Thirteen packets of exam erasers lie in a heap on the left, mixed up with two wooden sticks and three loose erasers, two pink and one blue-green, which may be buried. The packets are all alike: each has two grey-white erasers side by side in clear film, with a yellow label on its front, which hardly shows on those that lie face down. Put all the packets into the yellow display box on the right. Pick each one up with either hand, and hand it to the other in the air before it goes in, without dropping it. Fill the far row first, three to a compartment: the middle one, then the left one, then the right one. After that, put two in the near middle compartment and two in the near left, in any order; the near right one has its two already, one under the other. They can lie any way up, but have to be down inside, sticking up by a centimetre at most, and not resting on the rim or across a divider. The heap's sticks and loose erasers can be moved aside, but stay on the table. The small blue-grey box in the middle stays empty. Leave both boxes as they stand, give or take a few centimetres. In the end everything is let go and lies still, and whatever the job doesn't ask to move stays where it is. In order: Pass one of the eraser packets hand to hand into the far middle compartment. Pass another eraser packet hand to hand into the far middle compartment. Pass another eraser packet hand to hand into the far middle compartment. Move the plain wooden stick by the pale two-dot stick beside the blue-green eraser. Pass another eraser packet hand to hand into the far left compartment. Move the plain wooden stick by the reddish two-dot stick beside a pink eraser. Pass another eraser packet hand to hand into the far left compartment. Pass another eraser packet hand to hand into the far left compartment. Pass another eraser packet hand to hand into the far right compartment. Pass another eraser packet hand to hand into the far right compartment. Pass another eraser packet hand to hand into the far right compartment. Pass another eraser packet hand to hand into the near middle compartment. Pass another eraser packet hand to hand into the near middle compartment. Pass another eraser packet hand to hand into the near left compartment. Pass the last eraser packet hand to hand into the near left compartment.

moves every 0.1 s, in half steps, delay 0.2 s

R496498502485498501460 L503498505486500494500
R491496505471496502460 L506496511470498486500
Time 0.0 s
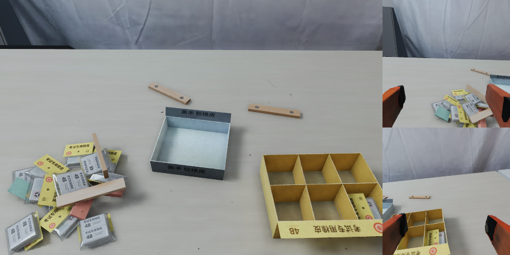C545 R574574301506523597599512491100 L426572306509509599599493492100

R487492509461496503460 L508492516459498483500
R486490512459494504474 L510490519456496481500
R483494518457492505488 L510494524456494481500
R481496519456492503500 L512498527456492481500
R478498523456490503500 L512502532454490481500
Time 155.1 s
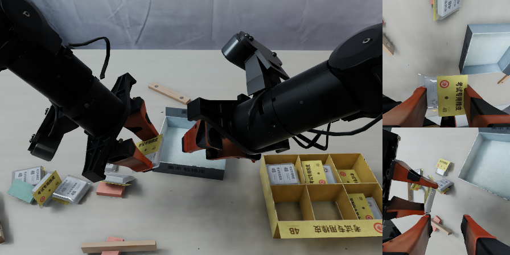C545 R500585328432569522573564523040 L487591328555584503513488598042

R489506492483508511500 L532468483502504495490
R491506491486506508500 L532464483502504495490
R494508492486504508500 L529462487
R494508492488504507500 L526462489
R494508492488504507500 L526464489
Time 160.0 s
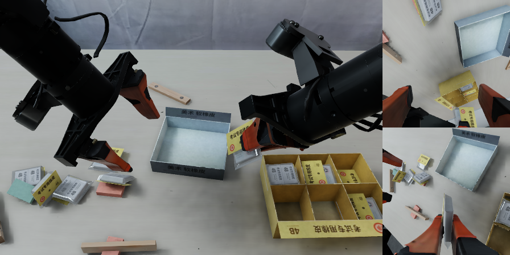C545 R519582328444579524582548532010 L482585328548587503537476590081

R555492509525478466491 L462522518509522518500
R556492511526476468491 L462522518509522518500
R557494513526476468491 L463524520508522516500
R558498512525476466491 L463524520507524517500
R558502515523478467491 L463524520507524517500
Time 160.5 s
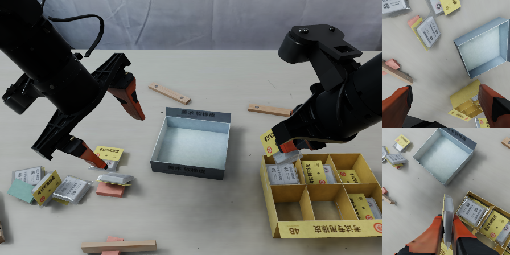C545 R531584329460587529582520553010 L474587330540592503553474581081

R558502515525478466491 L465524519507524517500
R554502517526476468491 L465524519507522517500
R554502517526476468491 L466524518507522517500
R552502517524474469491 L466524518505524518500
R549504519523474467491 L468524517505524518500
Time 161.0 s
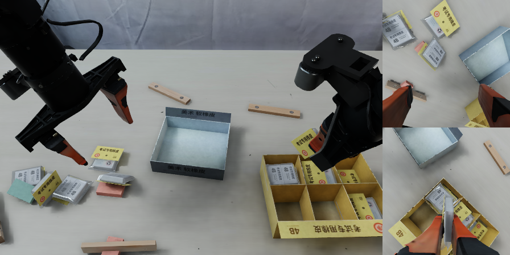C545 R544587331476590535571491570010 L468590334531595503568476570081

R546504519523474467490 L470524516505524518500
R543504518523474467490 L470524516505524518500
R541502517522474468490 L474524514505524518500
R537502519523472470490 L475524513503524519500
R534502516523472470490 L478524514503524519500
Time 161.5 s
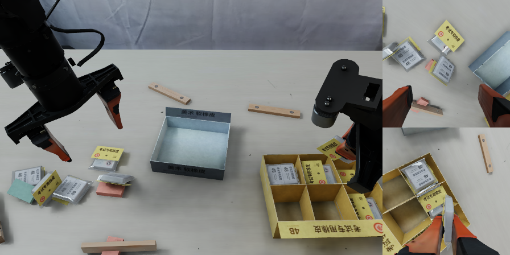C545 R554591333490590543548467581011 L461594336521598503580481556081

R527502517521474471490 L482522512502522517500
R516496514517482480490 L490518507502518512500
R512494514516484483490 L494516506501516511500
R509496513514484484490 L496516505499516512500
R510498510514484484490 L497516506499516512500
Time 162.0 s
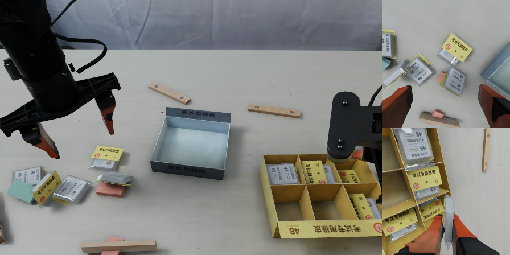C545 R560594334499586551521451584011 L457596338512599504589488545081

R506500511512484484490 L497516504500516513500
R503502510512484484490 L497516504500518513500
R503504510510484485490 L499514503499518512500
R498504510509490491490 L499514503500514509500
R493500508506496499490 L501512502499508507500
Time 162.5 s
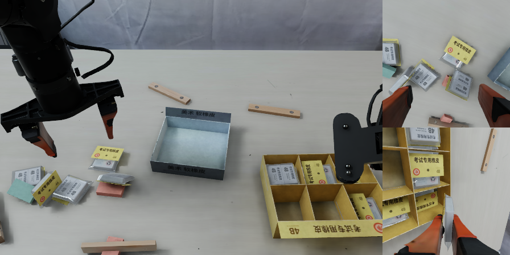C545 R563596335503583556501444583011 L456598339505600504593494535081

R492496506505502504490 L501512502498504505500
R489494506505502504490 L501510502
R489494506503504505490 L501510502
R489494506504504507490 L503510501
R493494504503504505490 L503508501
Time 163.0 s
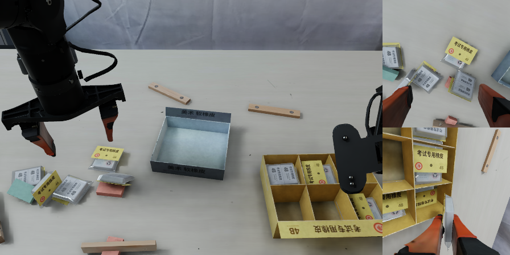C545 R564597335505581558495442581011 L455598339502600504595497532081

R496494505 L501504502
R497496504
R499496503
R499496503
R499496503
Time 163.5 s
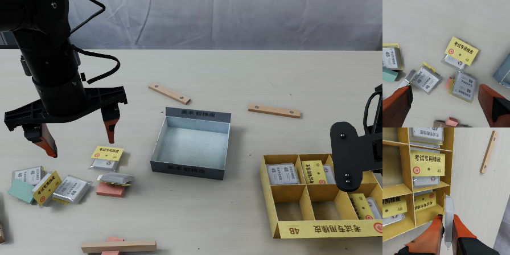C545 R563597336504581558497442581011 L455599339501600504595498531081

R499496503
hold
hold
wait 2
R500504500501502497490 L505504509500514500484
R502506499502504495490 L508506516502526499484
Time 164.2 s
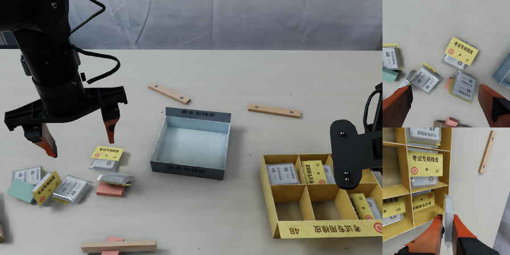C545 R563596336504581559498441581011 L455599339501600504595498531081

R502516499503502496490 L511514521502536499492
R502528499 L513522525500540500500
R500534496496496500490 L515530524499540498500
R498534496495494503490 L515536524501540497500
R499534498495494503490 L514544522501540497500
